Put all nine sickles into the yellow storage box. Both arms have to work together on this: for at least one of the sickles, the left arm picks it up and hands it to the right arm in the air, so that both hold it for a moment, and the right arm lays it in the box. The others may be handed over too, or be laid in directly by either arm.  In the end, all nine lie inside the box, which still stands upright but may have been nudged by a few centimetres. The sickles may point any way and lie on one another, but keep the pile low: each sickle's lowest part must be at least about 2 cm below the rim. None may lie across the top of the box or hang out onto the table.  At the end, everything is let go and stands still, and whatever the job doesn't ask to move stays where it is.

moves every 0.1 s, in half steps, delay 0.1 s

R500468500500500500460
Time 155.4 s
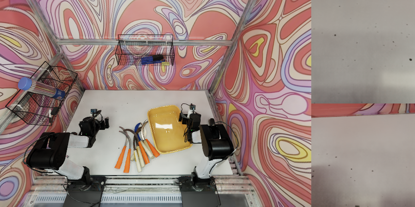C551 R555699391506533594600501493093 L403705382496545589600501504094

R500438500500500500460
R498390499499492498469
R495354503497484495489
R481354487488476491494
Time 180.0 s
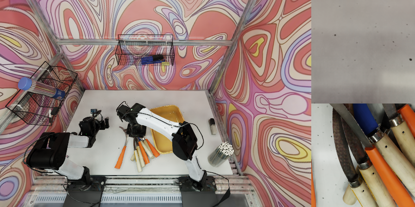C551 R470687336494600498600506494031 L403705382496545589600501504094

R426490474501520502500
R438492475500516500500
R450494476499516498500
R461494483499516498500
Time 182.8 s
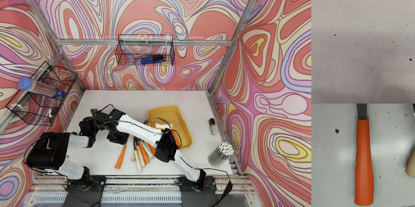C551 R448685328492600499598508479031 L403705382496545589600501504094

R491552496497498495512
R487580493496498493507
R484598490494498490500
R480592490496500493500
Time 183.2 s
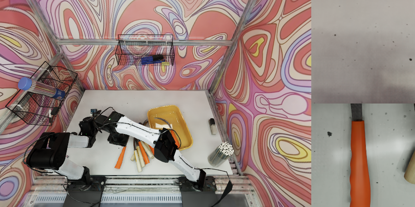C551 R448692327496600497598503480042 L403705382496545589600501504094

R479588494497500497500
R481584495498500499500
R485580496498500499500
R485560496
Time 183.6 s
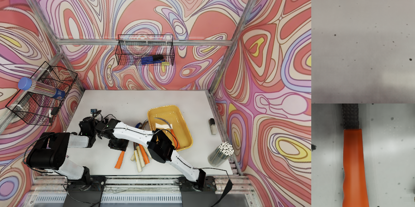C551 R446706326501600495598498481042 L403705382496545589600501504094

R486552496
R491544496
R495542497
R495540497
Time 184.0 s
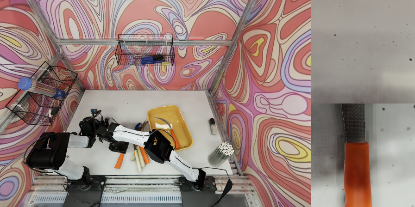C551 R445714326502600495598497481042 L403705382496545589600501504094

R495534497
R495532497
R497530495
R497530495
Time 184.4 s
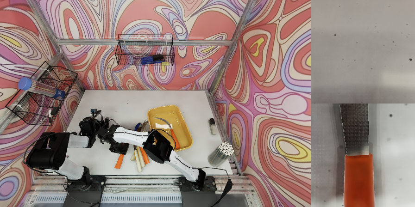C551 R445718326500600495598499481042 L403705382496545589600501504094

R500530494
R502528494
R502522494
R502516494
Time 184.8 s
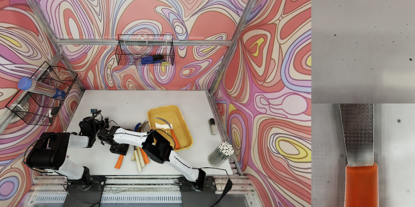C551 R444720326500600495598499481042 L403705382496545589600501504094

R502512494
R502512494
R503510495
R504510493
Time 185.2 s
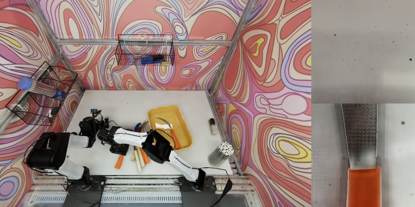C551 R444721326500600496598499481042 L403705382496545589600501504094

R504510493
R502506494
hold
hold
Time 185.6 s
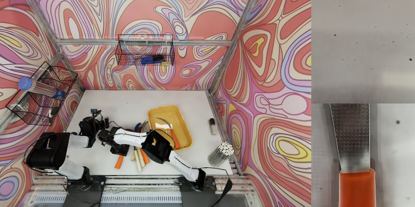C551 R445722325501600495598498480042 L403705382496545589600501504094

hold
R499502498498500499460
R499502498498500499460
R501500498498500499477
R501500498498500499477
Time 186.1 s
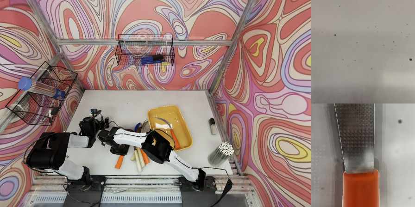C551 R445722325500600495598499480023 L403705382496545589600501504094

R501500498498500499477
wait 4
R500486500
R502472501
R502444501
R504420501
R503388505
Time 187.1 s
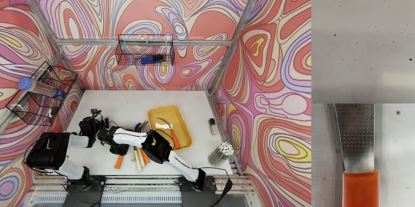C551 R444719325501600494598498480023 L403705382496545589600501504094

R507368504504500499490
R514398504
R523442500502500492490
R532486498499500487490
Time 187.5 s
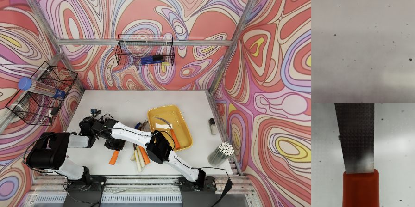C551 R441703326496600495598503480023 L403705382496545589600501504094

R523494500501500490490
R511490505
R506486508
R504486509
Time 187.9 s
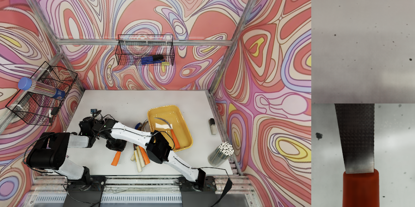C551 R444703324502600493598497480023 L403705382496545589600501504094

R502488509
R502490507
R500490506
R499490504
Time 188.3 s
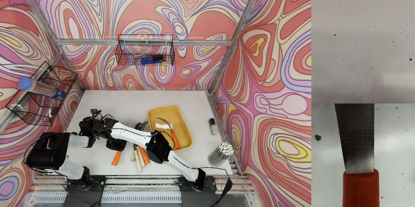C551 R445703325502600494598496480023 L403705382496545589600501504094

R499490502
R498490501
R498490501
R498490501
R498490499
R498490499
R498492499
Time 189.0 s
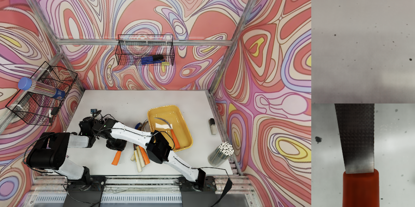C551 R445703325503600495598496480023 L403705382496545589600501504094

R499492502
R499492502
R500496500
hold
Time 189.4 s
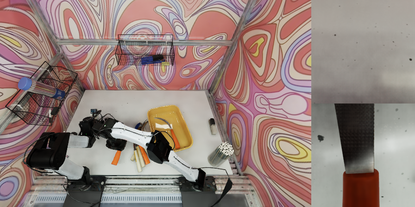C551 R444702325502600495598497480023 L403705382496545589600501504094

hold
hold
R500504500
R500504500
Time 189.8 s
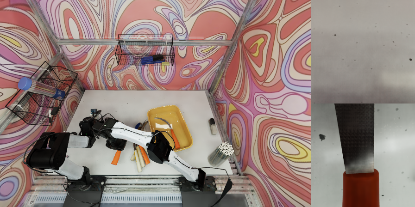C551 R444701325501600495598498480023 L403705382496545589600501504094

R525494509500498500490
R549484517501496498490
R571474527501492498490
R574466540503490503490
R572472542503488503490
